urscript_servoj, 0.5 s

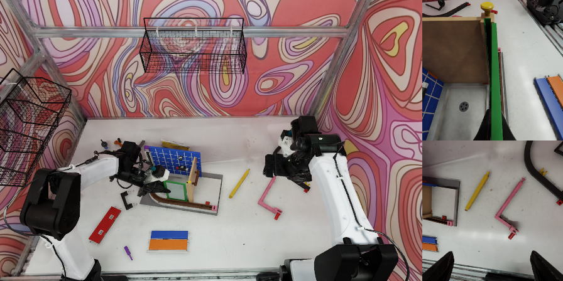R joints 1 79 81 -76 -9 4, 277 -278 222, 29 18 -94, -2 -98 -19, 85. L joints -13 105 65 -46 57 86, 290 95 100, -13 -83 -55, -99 16 -1, 4. Camera -120 -59 872, 64 -1 -77, -1 -100 0
servoj([0.0138, 1.3748, 1.4165, -1.3343, -0.1639, 0.0696]) # right
rq_move(3) # right
servoj([-0.2190, 1.8410, 1.1340, -0.7975, 0.9913, 1.5033]) # left
rq_move(243) # left

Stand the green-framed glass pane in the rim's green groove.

rq_move(0) # right
servoj([-0.2418, 1.8385, 1.1466, -0.7827, 0.9981, 1.4676]) # left
rq_move(255) # left
